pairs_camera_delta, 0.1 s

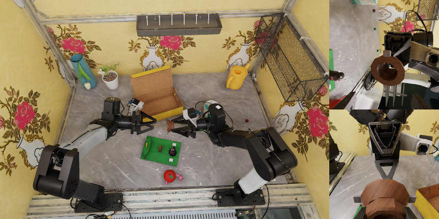R 42 71 827, -100 6 7, -2 -84 54, 39. L -55 64 822, 98 8 20, 21 -50 -84, 61. Camera 919, -2 -55 -84

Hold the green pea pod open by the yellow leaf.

R: position x=+13 y=+15 z=+0 rotation rx=+2.6 ry=+7.7 rz=-10.5 grip=-11 | L: position x=-14 y=+26 z=+6 rotation rx=-0.9 ry=-12.9 rz=+12.0 grip=-14
